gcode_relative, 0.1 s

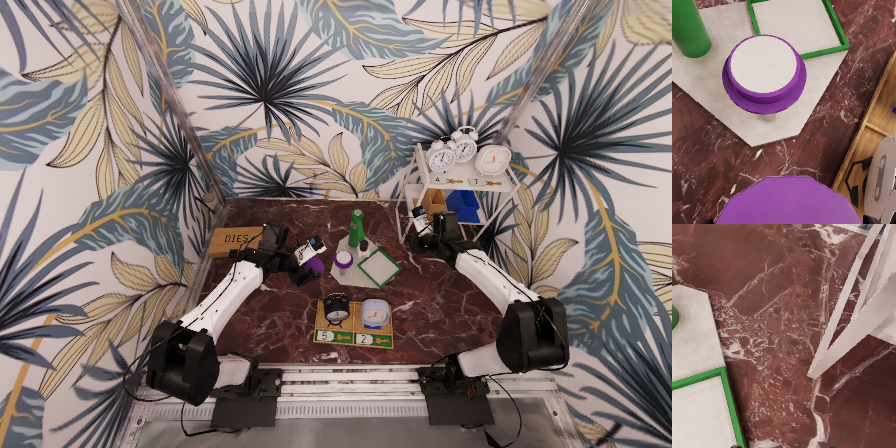R 417 -228 165, 68 23 -70, 35 -94 4, 36. L 294 117 172, 26 -66 -71, -91 -42 5, 66. Camera -94 68 887, 62 -3 -79, -1 -100 3

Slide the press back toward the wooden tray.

T1 G91 G1 X7.8 Y10.9 Z-13.8 A-1.8 B2.9 C3.6 S33.9
T2 G91 G1 X0.3 Y0.3 Z-0.2 A0.0 B0.1 C-0.1 S51.8
